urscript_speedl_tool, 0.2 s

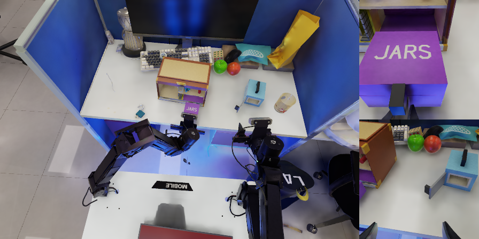R 296 711 365, -7 33 94, 100 2 6, 56. L 69 883 479, 19 35 92, 98 -1 -20, 12. Camera 908, 2 88 48, 100 -2 0

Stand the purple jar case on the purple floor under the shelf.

speedl(in_tool([0.000, 0.000, 0.000, 0.00, 0.00, 0.00]), a=5) # right
rq_move(88) # right
speedl(in_tool([0.018, -0.006, 0.046, -0.01, 0.01, -0.02]), a=5) # left
rq_move(255) # left
